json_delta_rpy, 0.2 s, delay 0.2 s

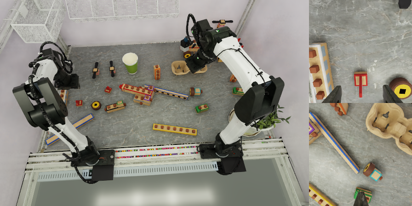R 339 -181 218, 25 17 -95, 52 -85 -1, 0. L 352 419 105, 21 3 -98, 2 -100 -2, 51. Camera -163 7 844, 47 -1 -88, -6 -100 -2

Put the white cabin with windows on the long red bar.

{"left": {"position": {"x": -7.6, "y": 20.5, "z": -0.9}, "rotation": {"roll": 0.0, "pitch": -0.2, "yaw": 1.2}, "grip": 0.57}}
